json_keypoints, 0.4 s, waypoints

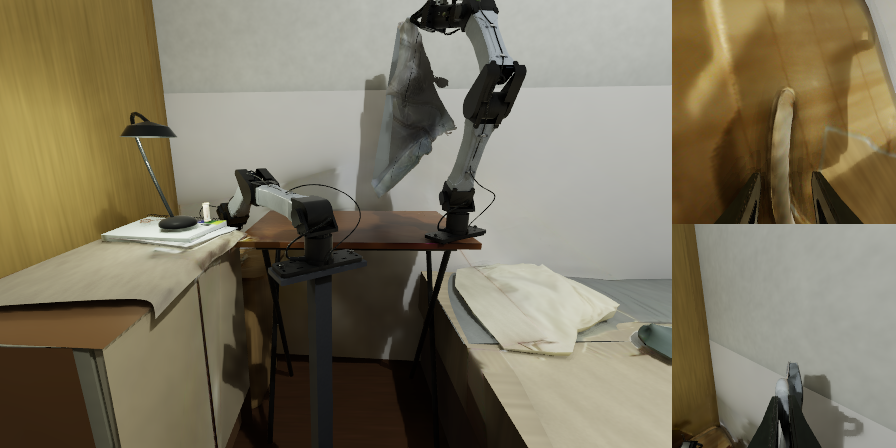R 232 -236 645, 97 15 21, 15 -99 1, 9. L 651 317 -166, 59 10 -80, 56 -76 31, 40. Camera -584 529 262, 84 -49 -24, -51 -86 0
{"right": {"points": [116.2, -254.3, 619.5, 229.9, -222.0, 644.7, 234.3, -250.7, 645.0]}, "left": {"points": [580.1, 304.6, -70.0, 667.6, 294.2, -156.8, 633.8, 339.9, -175.6]}}

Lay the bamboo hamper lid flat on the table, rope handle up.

{"right": {"points": [116.2, -254.3, 619.5, 230.0, -222.8, 644.7, 234.1, -249.6, 645.0]}, "left": {"points": [578.0, 308.9, -85.9, 664.3, 298.6, -173.8, 630.8, 344.4, -191.9]}}
